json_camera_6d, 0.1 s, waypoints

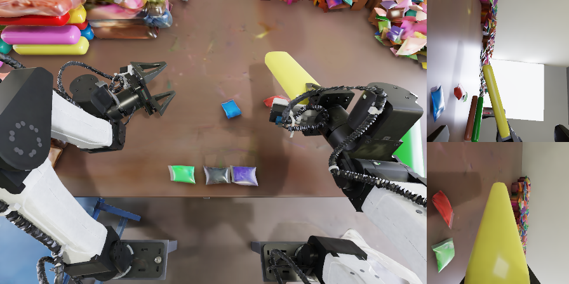R 217 -111 454, -11 -68 72, 2 -73 -69, 33. L -124 -164 526, 79 -55 27, -6 -50 -86, 93. Camera 549, 0 -42 -91
{"right": {"position": [0.217, -0.111, 0.454], "rotation": [-0.994, 0.059, -0.095, 0.022, -0.728, -0.686], "gripper": 0.033}, "left": {"position": [-0.124, -0.164, 0.526], "rotation": [-0.608, -0.670, 0.426, -0.057, -0.499, -0.865], "gripper": 0.093}}

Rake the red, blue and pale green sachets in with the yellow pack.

{"right": {"position": [0.178, -0.116, 0.466], "rotation": [-0.958, 0.237, -0.163, -0.038, -0.667, -0.744], "gripper": 0.000}, "left": {"position": [-0.117, -0.169, 0.528], "rotation": [-0.609, -0.664, 0.434, -0.064, -0.504, -0.861], "gripper": 0.094}}
